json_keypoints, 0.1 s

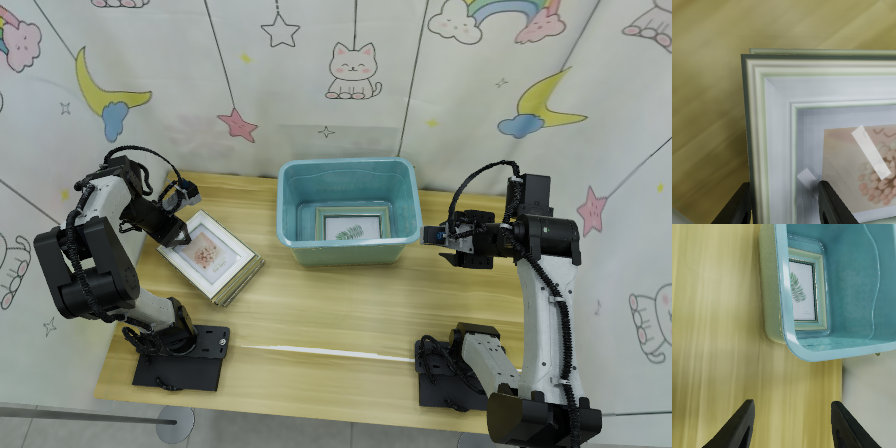R 184 -233 243, 34 50 -79, 92 0 40, 52. L 232 353 81, 8 -28 -96, -58 -79 18, 42. Camera -162 -40 955, 46 3 -89, 7 -100 1
{"right": {"points": [142.9, -293.4, 338.3, 151.0, -233.5, 228.6, 217.1, -233.3, 257.3]}, "left": {"points": [222.0, 386.3, 195.8, 213.3, 328.6, 86.5, 249.8, 378.0, 75.3]}}

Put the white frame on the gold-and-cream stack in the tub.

{"right": {"points": [142.9, -293.4, 338.1, 150.9, -233.5, 228.4, 216.9, -233.3, 257.0]}, "left": {"points": [225.2, 389.2, 189.6, 226.0, 342.9, 77.2, 248.7, 373.6, 71.4]}}
